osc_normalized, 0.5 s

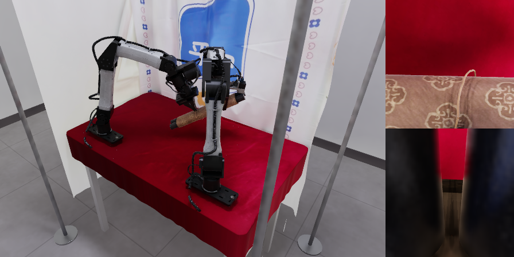R 334 -144 189, 25 -19 -95, -83 -55 -10, 64. L 268 -30 155, 34 -29 -89, 47 -77 43, 2. Camera -669 -731 788, 67 51 -54, 61 -80 0

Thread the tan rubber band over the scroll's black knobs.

[0.008, -0.019, -0.239, 0.130, 0.157, 0.008, 0.51, 0.074, -0.123, -0.119, -0.189, -0.077, -0.045, 1.00]
